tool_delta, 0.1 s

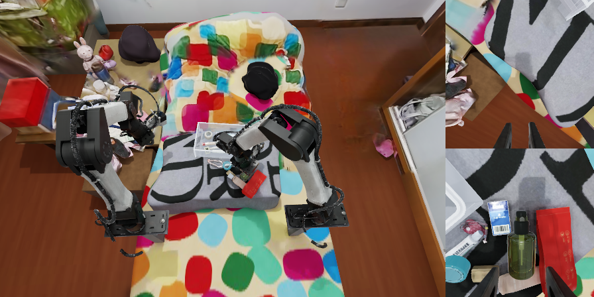R 101 925 410, 21 97 7, 74 -11 -66, 47. L -300 821 487, 15 98 12, 67 -1 -74, 17. Camera 996, 0 88 48, 100 0 0

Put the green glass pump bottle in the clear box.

R502505500497500500501 L500500500500500500499
